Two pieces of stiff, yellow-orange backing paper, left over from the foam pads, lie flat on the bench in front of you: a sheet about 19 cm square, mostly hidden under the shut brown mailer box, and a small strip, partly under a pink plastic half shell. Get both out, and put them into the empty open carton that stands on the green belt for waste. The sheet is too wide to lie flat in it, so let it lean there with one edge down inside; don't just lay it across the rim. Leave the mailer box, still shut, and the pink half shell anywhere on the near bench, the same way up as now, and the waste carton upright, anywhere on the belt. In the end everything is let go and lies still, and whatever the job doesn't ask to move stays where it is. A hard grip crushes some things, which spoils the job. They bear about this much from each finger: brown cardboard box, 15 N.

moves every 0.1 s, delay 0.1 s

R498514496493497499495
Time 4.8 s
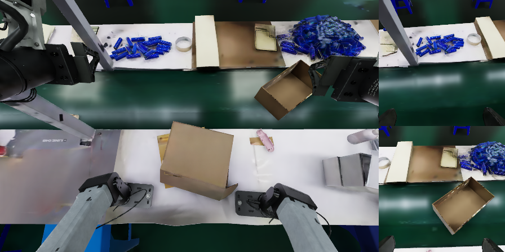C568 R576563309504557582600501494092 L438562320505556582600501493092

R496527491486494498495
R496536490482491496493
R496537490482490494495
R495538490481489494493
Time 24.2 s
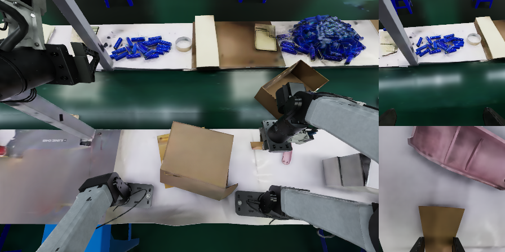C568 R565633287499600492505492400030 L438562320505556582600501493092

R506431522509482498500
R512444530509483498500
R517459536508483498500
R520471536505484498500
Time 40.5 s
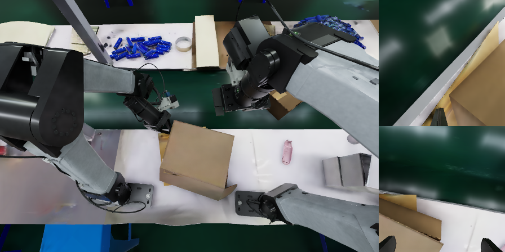C568 R532599308494597523599502516089 L483637300558575468567434467000

R487520503485485518495 L491494505500496498500
R484520502485483519495 L492491504499495496500
R482518503486482521495 L495489503498495495500
R482515504486482522495 L496487504498495493514
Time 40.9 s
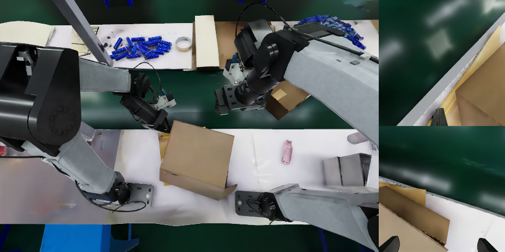C568 R530606308478597507595520524082 L481637301559575470568434469000

R482513505486483523495 L498485505498494491506
R482511506488483524495 L496486509498494489500
R482510506488483524495 L494487511498494488500
R482510506489484524495 L492489514498494488507
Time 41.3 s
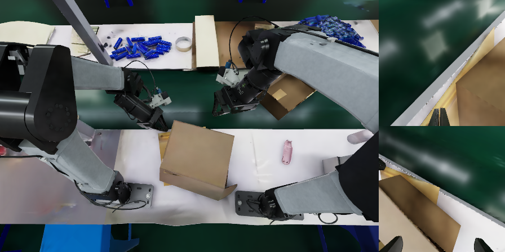C568 R526612308460591486585542532075 L478635302564571471567430474003

R482510508490484525495 L492489514498494488507
R484510508490485525495 L492489515499495488508
R485511510490486525495 L491489515499495488505
R485512510490486525495 L491489515500494488507
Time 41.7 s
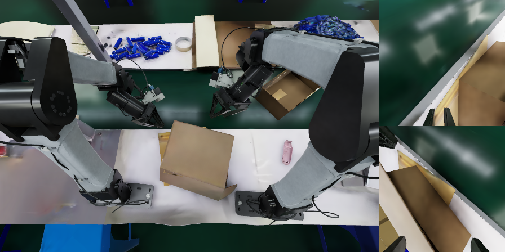C568 R523616308448578465570563534068 L474633306570565472563425481012

R486513510491487526495 L491490516500494488505
R487513510492487526495 L491489516499494488507
R489514510492488526495 L491490516499494488505
R490520509497493520495 L493490514500494489506
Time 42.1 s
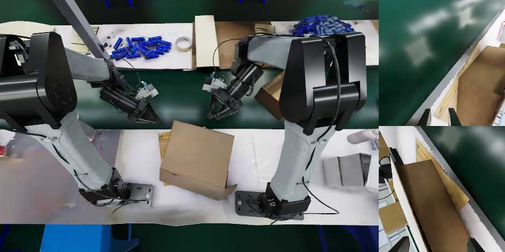C568 R519620308440558445551581530061 L469632310576559473557419486021

R491523508501497515495 L496491511501495491500
R492520506502500510495 L498491508501496492500
R493518505502501507495 L500492507501496493500
R494517502499501505495 L500493506500496494500
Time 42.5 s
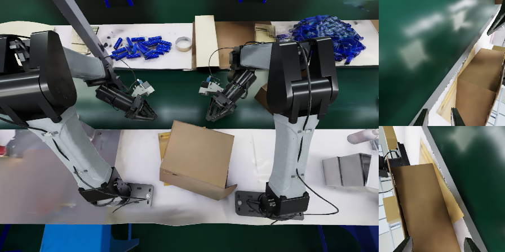C568 R517626309437551441540586532054 L467632313580555475554417487025

R495517499497501504495 L500492506500496494500
R495517497496501503495 L500492506500496494500
R495516496496501503495 L500493506500496494500
R494515496496501503495 L500493505499496495500
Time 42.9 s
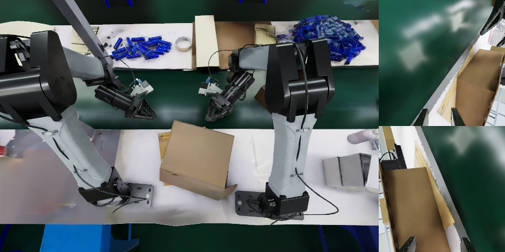C568 R517630310436552442539586534047 L467631314581554475552416487025

R494516496496502503495 L500493505499496495500
R495513496495502503495 L500492504499496495500
R496510496495502502495 L500493504499496495500
R496508497495502502495 L501493504500496495500
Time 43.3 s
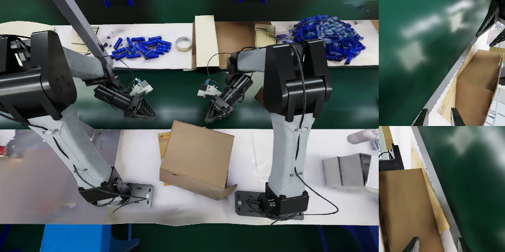C568 R516632310436552443538586535040 L466631314581553475552415488025

R496507497495502502495 L501493504500496496500
R497507498495502502495 L502493503500496496500
R497507498495502502495 L501494503500497496500
R497506498496501502495 L501496502500498497500
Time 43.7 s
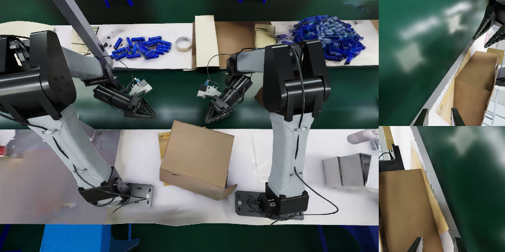C568 R516633309436550442538586533033 L466630315583551477550414489025

R498502499498501502495 L501498501
R499500500499500501495
R500499500500500501495
R500500500501499501495
